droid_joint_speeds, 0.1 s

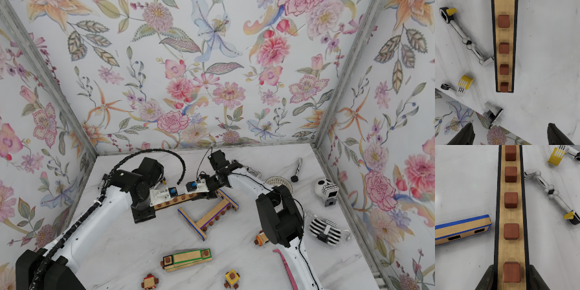R joints 27 140 114 -35 -47 -75, 443 61 63, -4 80 -60, 91 28 31, 31. L joints -23 98 88 -69 -19 50, 344 220 165, 30 23 -93, -89 -29 -36, 71. Camera -60 -28 866, 70 -3 -72, -6 -100 -2

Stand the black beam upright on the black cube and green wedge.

[0.01, 0.00, 0.01, -0.05, 0.03, 0.01, 1.00, -0.01, 0.00, 0.00, 0.01, -0.01, -0.01, 0.23]
